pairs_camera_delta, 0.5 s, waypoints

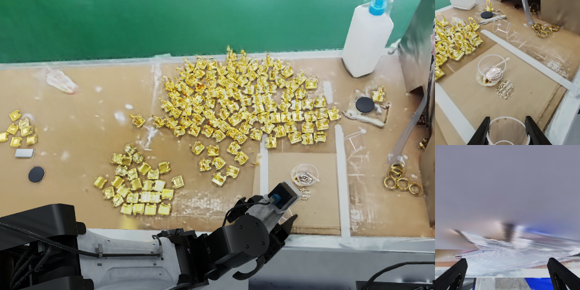R 599 80 388, 14 -56 82, 98 -2 -19, 95. L 120 120 662, 71 -29 64, 62 69 -37, 40. Camera 696, -13 -39 -91

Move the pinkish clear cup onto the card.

R: position x=+0 y=+0 z=+0 | L: position x=+8 y=-16 z=-18 rotation rx=+5.9 ry=+4.2 rz=-13.4 grip=-3
